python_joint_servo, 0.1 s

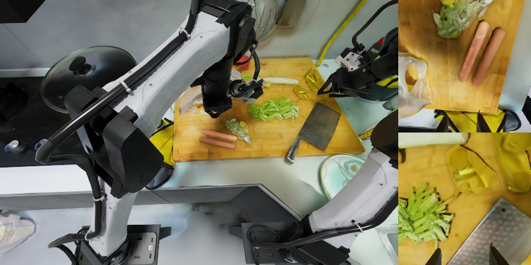R joints -31 129 122 -72 -17 -22, 439 -433 125, 32 17 -93, -9 -97 -21, 43. L joints -38 129 134 -94 1 49, 340 -36 166, 2 -3 -100, -100 -7 -2, 25. Camera 58 10 546, 48 -1 -87, -2 -100 0
right.servo_j([-0.541, 2.251, 2.126, -1.259, -0.301, -0.384])
right.gripper.move(0.043)
left.servo_j([-0.661, 2.244, 2.337, -1.635, 0.023, 0.847])
left.gripper.move(0.025)

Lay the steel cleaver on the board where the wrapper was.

right.servo_j([-0.512, 2.113, 1.974, -1.258, -0.229, -0.245])
right.gripper.move(0.042)
left.servo_j([-0.622, 2.154, 2.308, -1.631, -0.005, 0.696])
